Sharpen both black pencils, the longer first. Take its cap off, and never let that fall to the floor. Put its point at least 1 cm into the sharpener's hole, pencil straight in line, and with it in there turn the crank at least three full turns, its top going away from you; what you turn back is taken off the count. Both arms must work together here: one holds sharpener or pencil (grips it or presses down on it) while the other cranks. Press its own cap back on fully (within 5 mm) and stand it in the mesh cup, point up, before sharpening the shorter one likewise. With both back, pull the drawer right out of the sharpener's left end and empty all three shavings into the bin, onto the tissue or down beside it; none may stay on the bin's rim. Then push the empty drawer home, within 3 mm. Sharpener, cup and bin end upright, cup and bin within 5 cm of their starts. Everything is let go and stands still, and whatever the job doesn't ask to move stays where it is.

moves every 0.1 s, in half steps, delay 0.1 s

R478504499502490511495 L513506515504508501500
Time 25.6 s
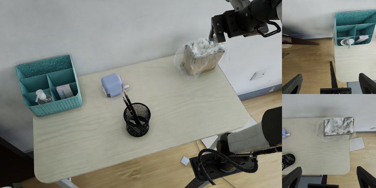C558 R565613369486589544596502528094 L395615324492591541597498522094

R453510498503480523495 L526510530508514502500
R414524490503460542482 L562530554512532501500
R385526482509444555485 L591540571516546499500
R365528471513432566476 L617548582518556500494
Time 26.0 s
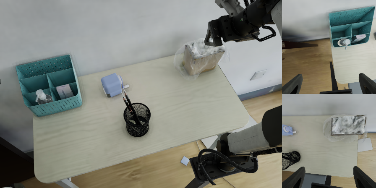C558 R559619368473588538593514535079 L401620329497591541599498512094

R351526468515424573483 L629544587523562497494
R345528467517420575475 L634544590526566495493
R345528467518420577483 L634550592522568494500
R350526466518420579478 L637558595520570494495
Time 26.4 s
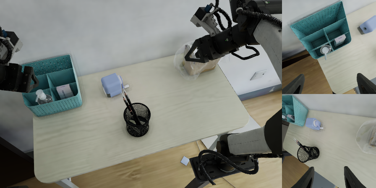C558 R539631362437575520568541560047 L421631339511589544598497481086

R353530469515422581486 L639564595516570493500
R358536466509422582488 L641566589516572493500
R361538460505424581495 L641564585516572491500
R372536458502430578500 L642564581516574491500
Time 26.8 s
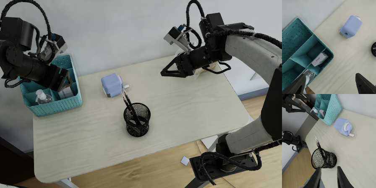C558 R518643356413549490525559577026 L441644352527588539586496449083

R384534457501436574500 L642560581514574491500
R413524467504450560500 L638548582517572489500
R437512480508464547500 L635536584519570488500
R461482500512480537500 L607522566519558490500
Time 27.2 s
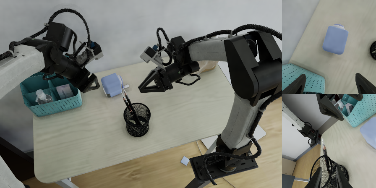C558 R501656349412525460484565575025 L461660362539588527564494424083

R479466504508490528500 L583514550516546491500
R490466498500496518500 L549498527512530492500
R495472495493498513500 L531486517510520492500
R495476495492498509500 L523482509506514493500
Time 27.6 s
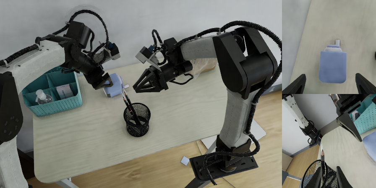C558 R498655350412519457474556578025 L471665369545586523549498413083

R495476495492498509500 L521484508506512493500
R497480495492498507500 L521484507504510493500
R497484497493498505500 L520490504502510492500
R498492498 L516492503501508494500
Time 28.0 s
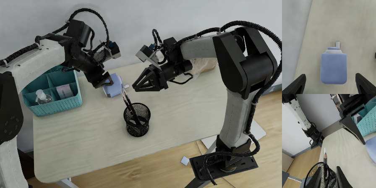C558 R497653350411515456471556578025 L472663370546585524546499411083

L513498499499506496500
R500506498 L507500495
R500504500 L503502497
hold
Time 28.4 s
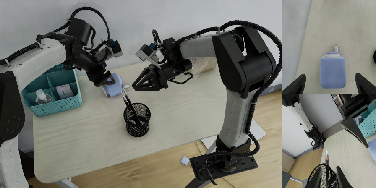C558 R497652349412513455470558576025 L474663371549584523543499410083

L497502497
L497502497
L497502497
L497502497
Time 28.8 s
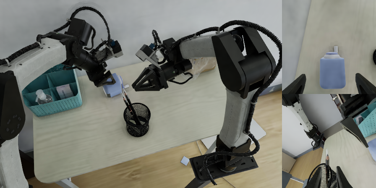C558 R497652349412513455470558576025 L474663371550584522543499410083

hold
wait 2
R493502505510500502500 L500506502502498500500
R484500507517500508500 L501512504504498499500
R473498500519502508500 L503532505
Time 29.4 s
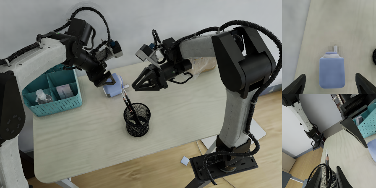C558 R496652349412513455470557576025 L474663371549584522543498410083

R469496491517502508500 L503550505
R467490483511502504500 L502568500
R464480488509504504500 L502576498
R473486490502506498500 L503568497500498500500
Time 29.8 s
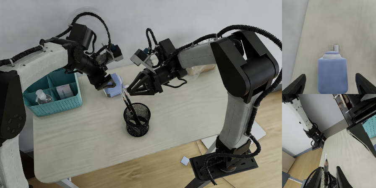C558 R492654346412513454468556576025 L474669370550584522543499410083

R484492490497506495500 L503552497
R492488500501506496500 L502530500
R497488503504506499500 L502518500
R499488504508506500500 L502514500
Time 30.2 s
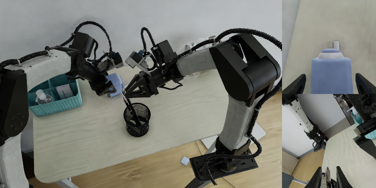C558 R489655344413513453469562573025 L474675369549584522543498410083

R500488502512506502500 L502514498
R502490502512506502500 L501514496
R502490500512504502500 L501510496
R499488504512504502500 L500504500
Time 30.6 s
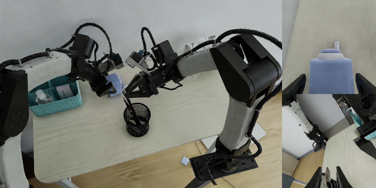C558 R489654344412513454471562573025 L474676369550584522543499410083

R499492504510502502500
R500498502506502501500
hold
hold
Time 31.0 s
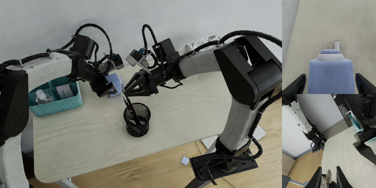C558 R489653344412514456471558576025 L474677369550584523543499410083

hold
hold
hold
R500500500500500500481 L498500500500500502465
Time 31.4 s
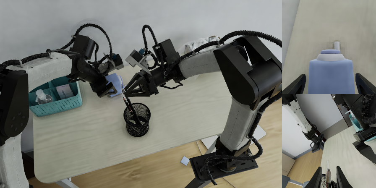C558 R489653344412514456471558576025 L474677369550584523544499410083

R500500500500500500481 L498500500500500502465
R500500500500500500493 L498500500500500502481
L500498500500500502491
L498500500500500502491
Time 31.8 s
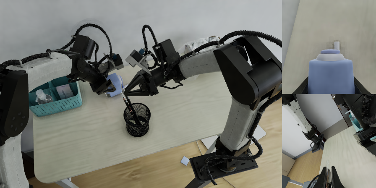C558 R489653344412514456471558576009 L474677369550584523544499410057

L498500500500500502491
R500492502498500500500
R498486502495500497500
R492466509493500496500 L500494500
R489448514491500496500 L500486500502498502490
R483416521491500496500 L510480484503492503490
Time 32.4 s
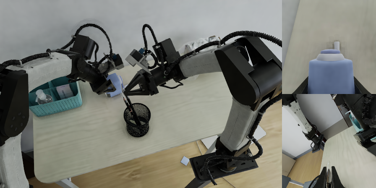C558 R489652344412514456472559576009 L474677369550584523544499410057

R481394523491500496500 L517472469505486503490
R483378521493500494500 L529474443506480501490
R486374516491498494500 L536476426505478497490
R492388510491500494500 L531484439503480495490
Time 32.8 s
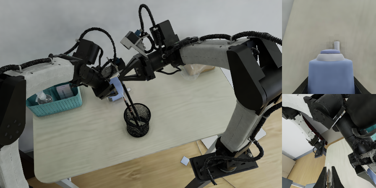C558 R485635349411514456471557577009 L477677362545586525548500412057

R497402503491500494500 L523490460504482493490
R500432498493500494500 L511494488504486493490
R498448500495500497500 L503500495501490494490
R500470498 L500498498501494496490
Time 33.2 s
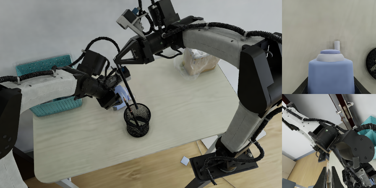C558 R484621351411514456471557577009 L480677355544585528554500416057

R500482498
R500484498 L499498496501498496523
R500482500 L499498496501498496523
R500482500 L500496498503498497516
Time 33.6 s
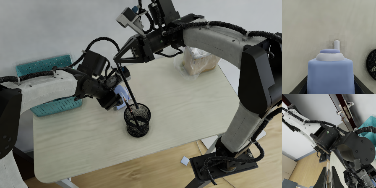C558 R484620351411514456471558576009 L480678354544586527555499416070

R500482500 L505488505505500495500
R500486500 L506482509507500495500
R500492500 L506482509507500495500
L505484505505500495500
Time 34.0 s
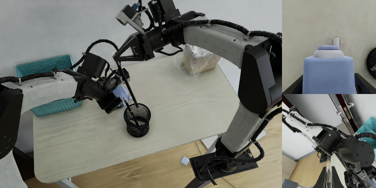C558 R484618351411514456471558576009 L480679354544586528556498417078

L503486503
L492484490500502498500
L480484477496502499500
R494504507505506497500 L461464463494502499500
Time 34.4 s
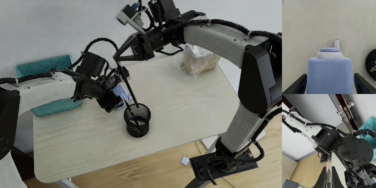C558 R484618351411514456472559576009 L480676354545584530556500417078

R488508516509512496500 L447446450492502498500
R479524520498532479500 L438428444490490490492
R472542525489548467500 L440422438490480479492
R469568522470566449500 L445432423483462466481
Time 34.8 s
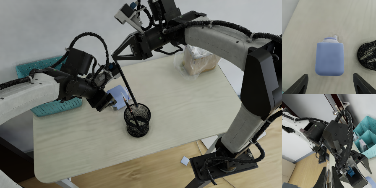C558 R483618351410520462481561577009 L473665350547581534559500419073

R467584528460578438500 L449442412475444452485
R469592528455584431500 L451452406469430442480
R475596530454588429500 L451450412468420438487
R484598525452590426500 L455446423469418434490
